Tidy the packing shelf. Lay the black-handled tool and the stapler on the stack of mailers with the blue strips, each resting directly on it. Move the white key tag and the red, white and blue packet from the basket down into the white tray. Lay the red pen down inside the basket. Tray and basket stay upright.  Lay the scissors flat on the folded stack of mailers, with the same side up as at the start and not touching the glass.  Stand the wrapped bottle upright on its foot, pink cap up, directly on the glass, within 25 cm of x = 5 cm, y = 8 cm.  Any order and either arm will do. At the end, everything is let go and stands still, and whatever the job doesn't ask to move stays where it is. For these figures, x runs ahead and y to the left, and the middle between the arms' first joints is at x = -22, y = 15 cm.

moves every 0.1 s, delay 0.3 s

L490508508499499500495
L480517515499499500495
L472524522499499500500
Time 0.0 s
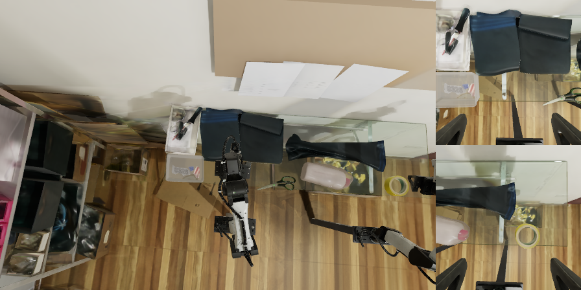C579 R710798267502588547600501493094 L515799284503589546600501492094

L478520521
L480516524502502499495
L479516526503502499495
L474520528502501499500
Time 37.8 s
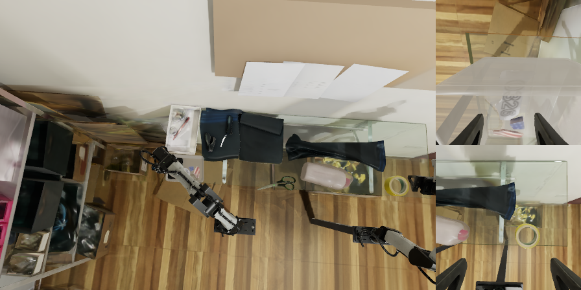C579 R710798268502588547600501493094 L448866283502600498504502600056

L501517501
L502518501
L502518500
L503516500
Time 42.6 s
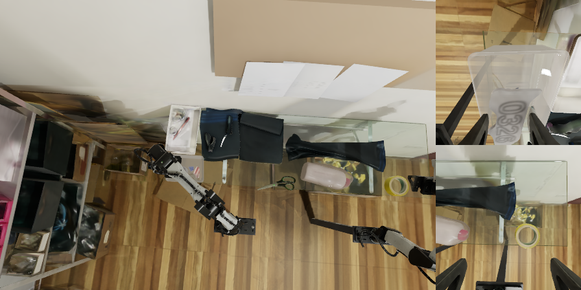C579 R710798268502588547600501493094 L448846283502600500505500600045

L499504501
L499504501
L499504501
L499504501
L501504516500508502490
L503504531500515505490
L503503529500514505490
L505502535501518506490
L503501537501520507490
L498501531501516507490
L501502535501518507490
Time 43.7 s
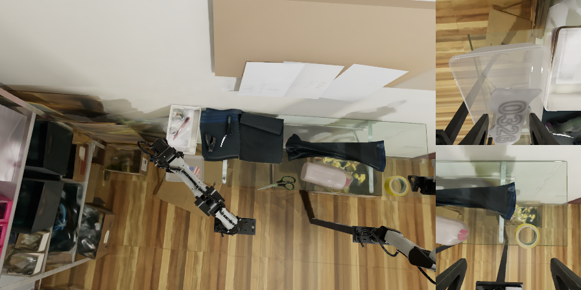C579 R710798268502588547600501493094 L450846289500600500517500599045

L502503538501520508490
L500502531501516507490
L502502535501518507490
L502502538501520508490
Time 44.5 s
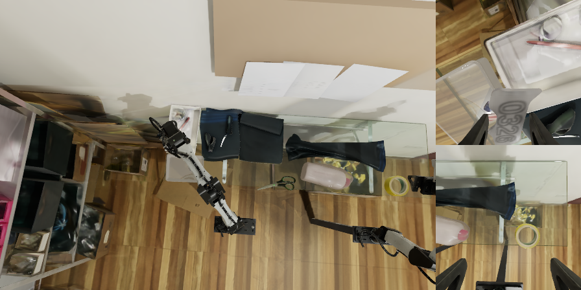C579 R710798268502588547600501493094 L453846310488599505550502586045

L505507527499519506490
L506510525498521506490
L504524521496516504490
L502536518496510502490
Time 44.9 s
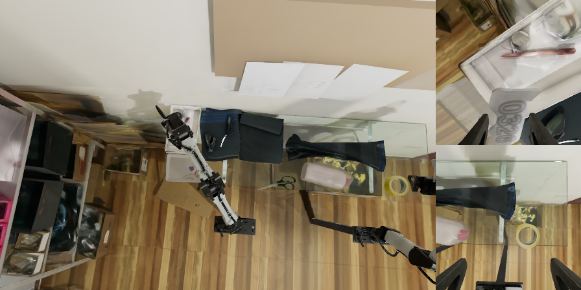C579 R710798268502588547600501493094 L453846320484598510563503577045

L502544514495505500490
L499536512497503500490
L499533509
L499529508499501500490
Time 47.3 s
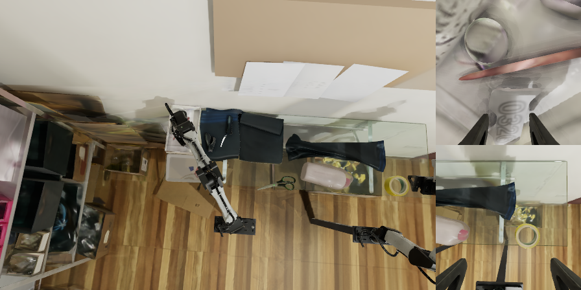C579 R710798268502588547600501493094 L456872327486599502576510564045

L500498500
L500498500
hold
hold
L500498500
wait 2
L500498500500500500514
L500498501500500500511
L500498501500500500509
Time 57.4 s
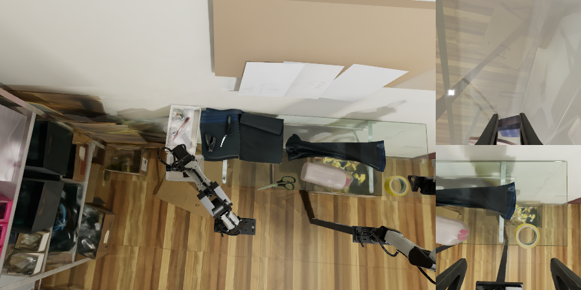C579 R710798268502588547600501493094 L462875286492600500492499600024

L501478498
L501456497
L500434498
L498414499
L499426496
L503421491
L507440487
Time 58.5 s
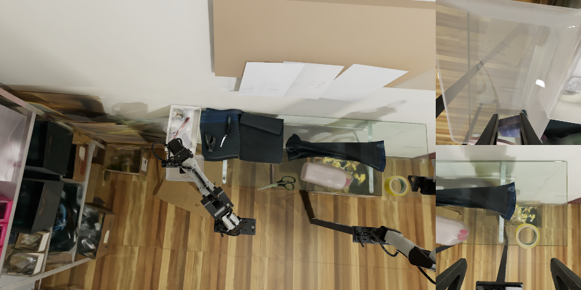C579 R710798268502588547600501493094 L461854289495600499492501600024

L501469494502500504490
L500471496503500504490
L499477497503500504490
L498488498
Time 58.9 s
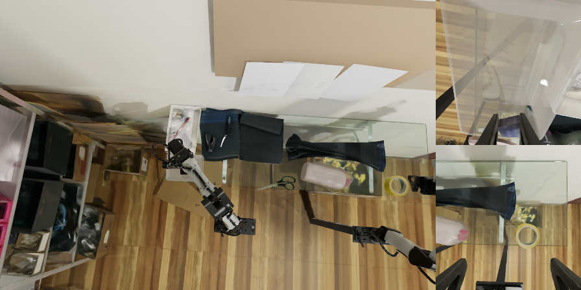C579 R710798268502588547600501493094 L462853287497600496492503600024

L499498499
L498503500
L497503500
L497503500
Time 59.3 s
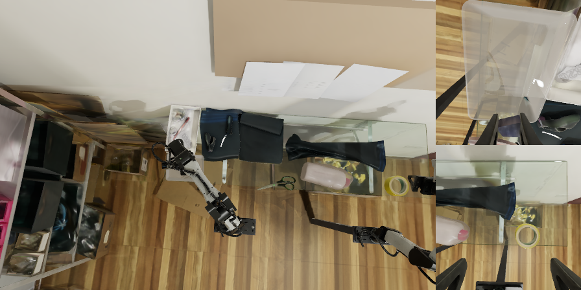C579 R710798268502588547600501493094 L463845286494600500492499600024

L498503500
L499503501
L499503501
L499503501
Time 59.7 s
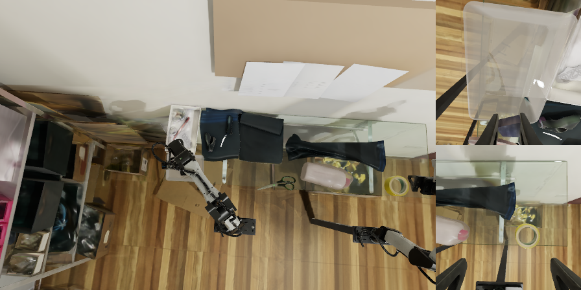C579 R710798268502588547600501493094 L462845286494600500492500600024

L499503501
L499503501
L490502513502496502490
L482502526504492505490
L475501535505489506490
L473502538506487507490
L473502540507486508490
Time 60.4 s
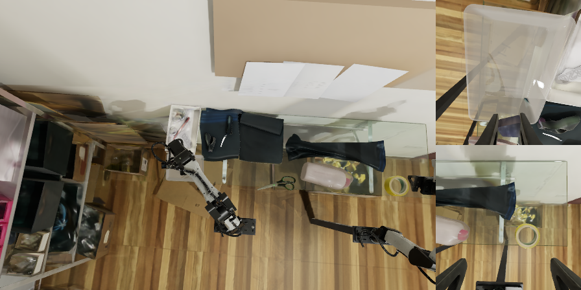C579 R710798268502588547600501493094 L461845287492600500491499600024

L474502539507485508490
L473501540507485508490
L472501541507484508490
L474502539507484508490
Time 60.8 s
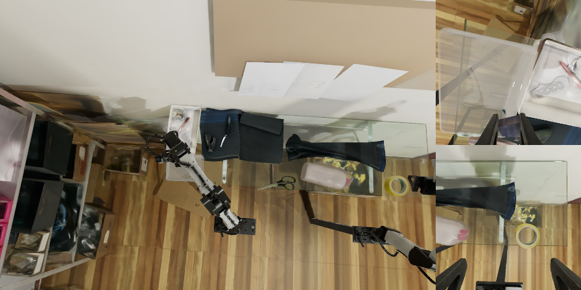C579 R710798268502588547600501493094 L453845298486599504481494598024

L476509536506484507490
L478517533504484506490
L484518524502487504490
L492530512498491500490
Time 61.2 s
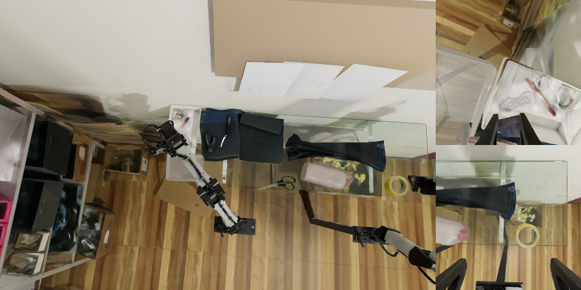C579 R710798268502588547600501493094 L443844311475596510470483594024

L500539501494494496490
L501542499494496495490
L501535500495497496490
L501531500496497497490
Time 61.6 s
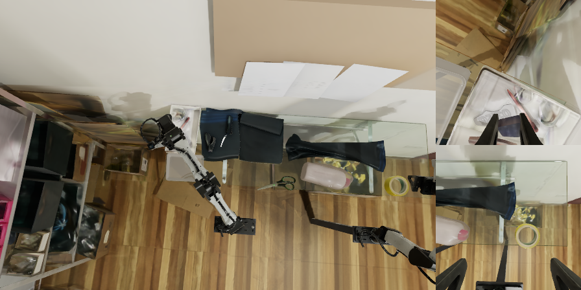C579 R710798268502588547600501493094 L438849319470595510462479590024

L501527500497497498490
L501527501497497498490
L501528501497497498490
L501529500497498498490
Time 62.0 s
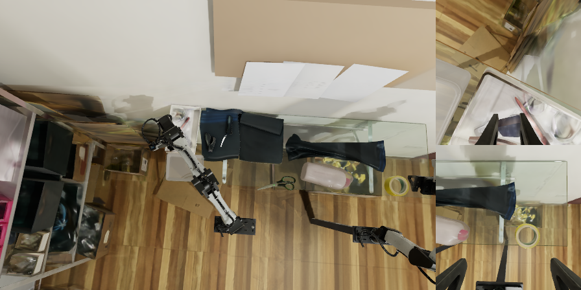C579 R710798268502588547600501493094 L438858319474596504461485591024

L501525501498498498490
L501522501498498499490
L501523501498498498490
L501525501498498498490
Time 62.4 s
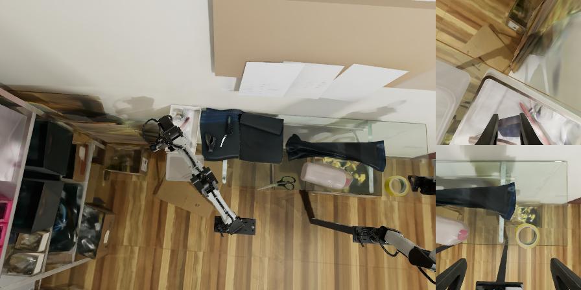C579 R710798268502588547600501493094 L438863318476597502460488591024

L501524501498498498490
L500519502
L500515502
L500513502
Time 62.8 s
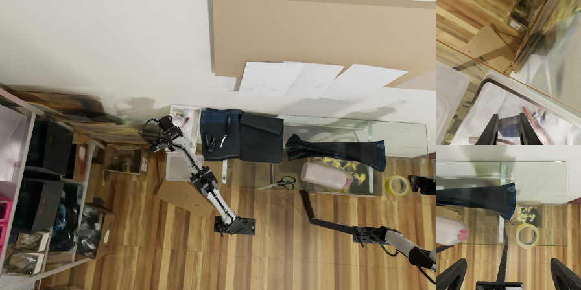C579 R710798268502588547600501493094 L438866318477597500460490591024

L500510503
L500510503
L500510502
L500510502
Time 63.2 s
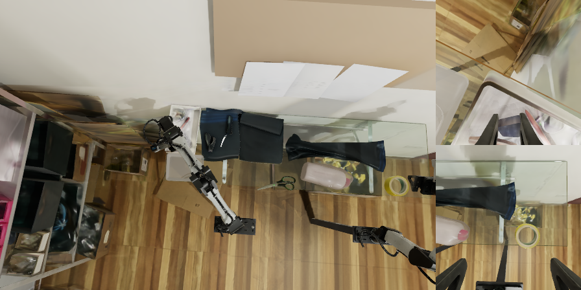C579 R710798268502588547600501493094 L439868318478597499460492591024

L501509501
L501506500
L502504500
L502502499
L502502499
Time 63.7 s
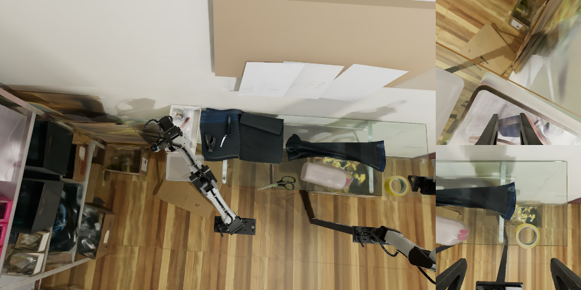C579 R710798268502588547600501493094 L438869318477597499458491590024

L502501499
hold
hold
L501500500500500500514
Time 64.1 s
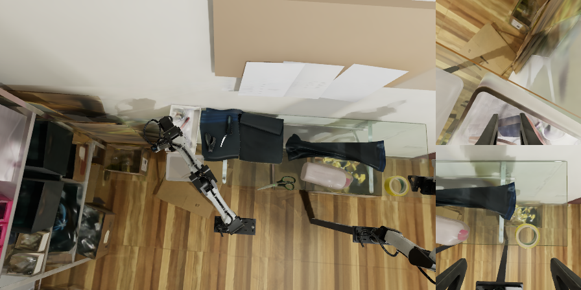C579 R710798268502588547600501493094 L438870318477597499458491590024

L500500500500500500511
L500499500500500500510
hold
L499498501
hold
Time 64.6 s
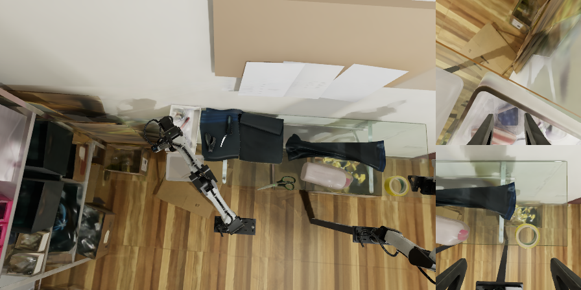C579 R710798268502588547600501493094 L439870318478597499458491590034

L499488501502500501500
L499478501502500502500
L501458505504500504500
L502437510507500505500
L504443509505508506500
L506462503501516506500
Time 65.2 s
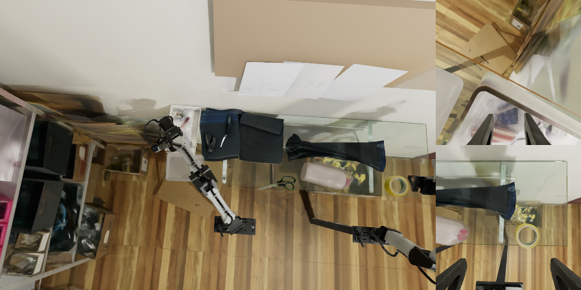C579 R710798268502588547600501493094 L438870319477597499458491590034

L508487494495523504500
L502484499498527507500
L496471509503530510500
L493462514507531512500
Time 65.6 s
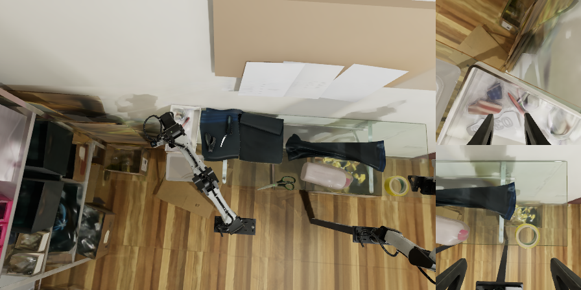C579 R710798268502588547600501493094 L440860322474597504465487593034

L494461516507532512500
L496465516507532511500
L497469517506532510500
L499471517506533510500
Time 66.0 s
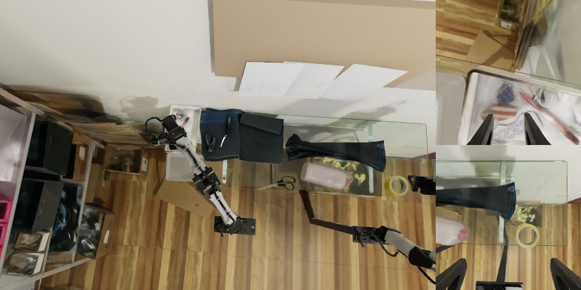C579 R710798268502588547600501493094 L441862320474596506490491599034

L499471518506533510500
L500469518507533510500
L499467520508533510500
L500468519507533510500
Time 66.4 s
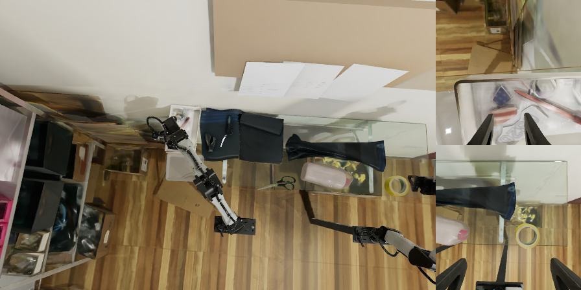C579 R710798268502588547600501493094 L442862321472595513518492598034

L499468520507533510500
L499469519507533509500
L500469518507533509500
L501469517507533509500
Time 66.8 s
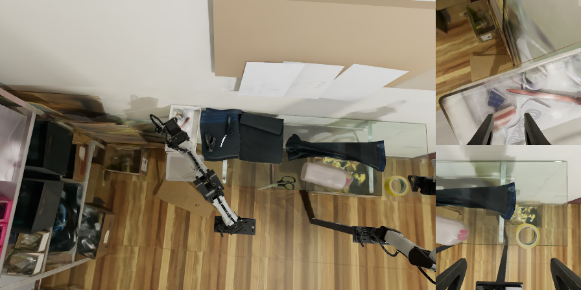C579 R710798268502588547600501493094 L443862324472594520543494590034

L501469517508533509500
L500468517508533509500
L499468516508532510500
L498468515508532510500
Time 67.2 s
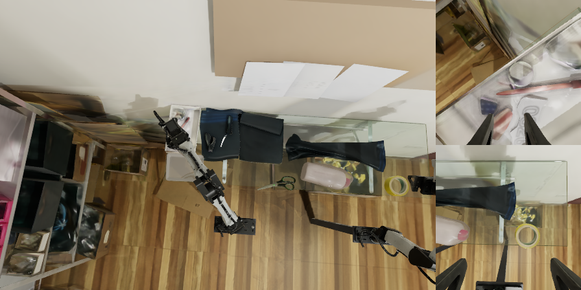C579 R710798268502588547600501493094 L444863327476593527570497571034

L497469515508532509500
L498470515508532509500
L497470515508532509500
L497471517508533509500
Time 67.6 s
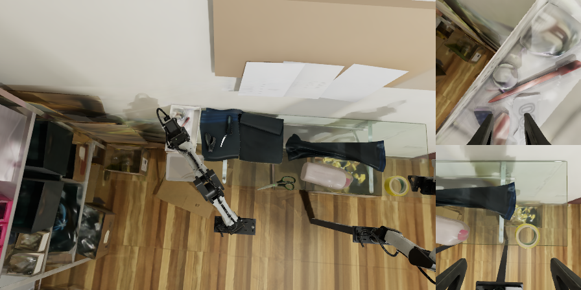C579 R710798268502588547600501493094 L446863330481593533588500548034

L497471518508533509500
L499477517507533508500
L501487513504533506500
L504496509501533505500
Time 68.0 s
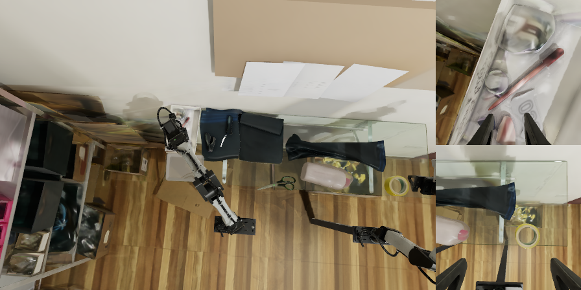C579 R710798268502588547600501493094 L447862331486592538597504525034

L505498507500532504500
L506496506500532504500
L505493507501532504500
L506493506501533504500
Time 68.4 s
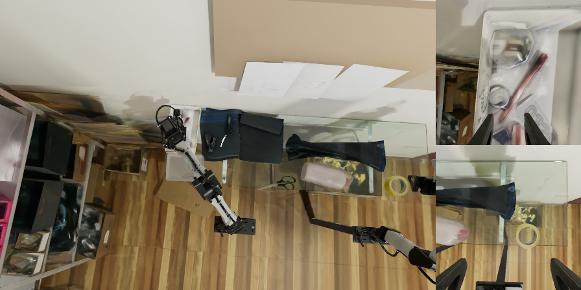C579 R710798268502588547600501493094 L446858337492589544599513493034

L506495504501533504500
L508496502500532503500
L508497499500524501500
L507496496500516499500
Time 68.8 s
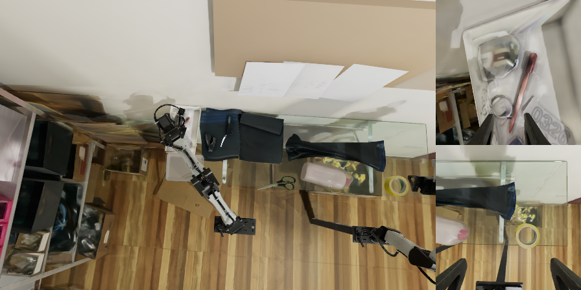C579 R710798268502588547600501493094 L447858340499590545592519466034

L507496494500510497500
L504494496502506497500
L503494498503504497500
L503494498503504496500
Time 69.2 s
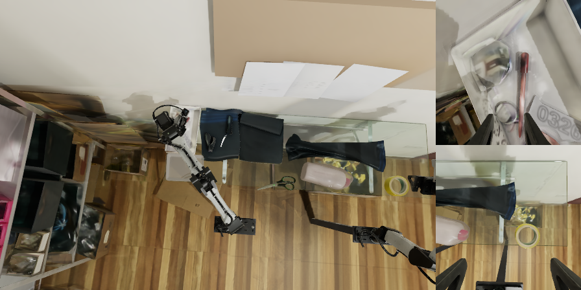C579 R710798268502588547600501493094 L447858341503590543583522448034

L502494498502503497500
L501494499502502498500
L501494501
L501495502
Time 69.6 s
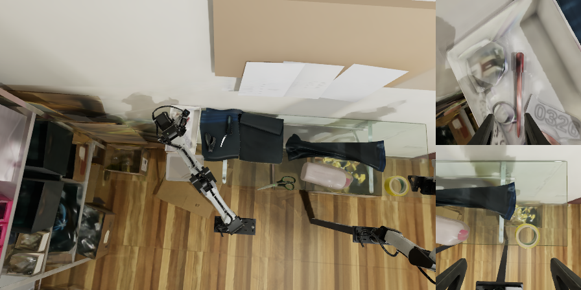C579 R710798268502588547600501493094 L448858341507590543581520445034

L500496502
L499496501
L499496501
L500498501
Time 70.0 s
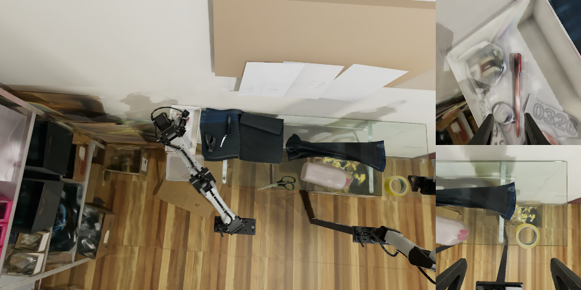C579 R710798268502588547600501493094 L449858340509589544580520444034

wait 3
L505510507501500496500
L510519512502501493500
L513526516503501491500
L512529511501500491500
L509530510500500493500
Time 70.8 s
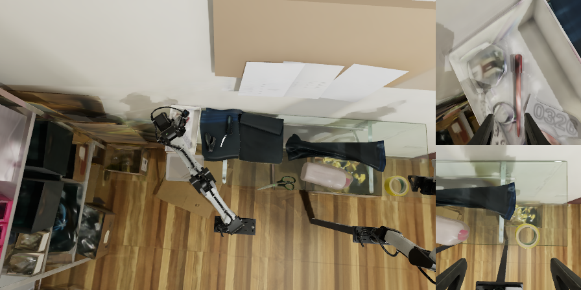C579 R710798268502588547600501493094 L449857341509589545580520444034

L507528509499500496500
L506530508499500496500
L506528508499499497500
L505523509
